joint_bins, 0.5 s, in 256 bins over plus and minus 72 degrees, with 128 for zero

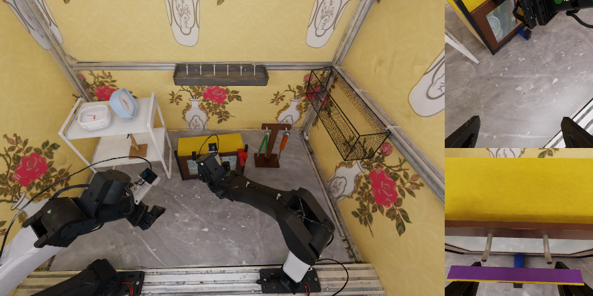R joints 43 101 68 -11 26 25, 394 -36 141, 78 12 -61, 14 -99 -2, 80. L joints -39 54 62 -60 0 1, 194 151 237, 49 -39 -78, -64 -77 -1, 91. Camera -63 -63 801, 65 -2 -76, -2 -100 1

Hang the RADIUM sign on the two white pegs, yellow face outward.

128 128 127 129 128 127 190 128 128 128 128 128 128 254
